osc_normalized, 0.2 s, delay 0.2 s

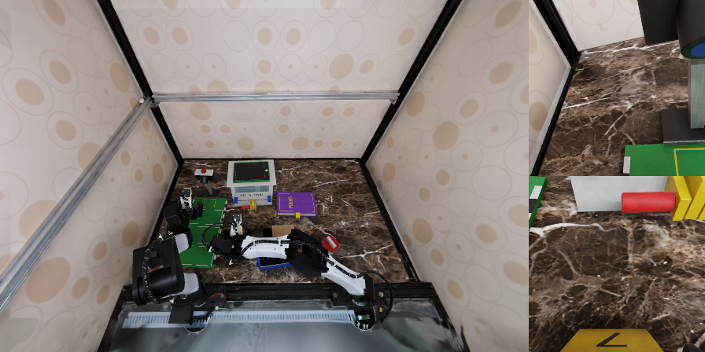R 265 170 36, 82 0 -57, 0 -100 0, 74. L 364 402 128, 94 13 -31, 5 -96 -26, 95. Camera -130 60 887, 64 -1 -76, -1 -100 0

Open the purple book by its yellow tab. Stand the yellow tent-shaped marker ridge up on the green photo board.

[-0.043, -0.044, 0.072, 0.051, 0.001, 0.012, -0.57, -0.076, -0.079, -0.046, -0.041, 0.070, 0.033, -1.00]
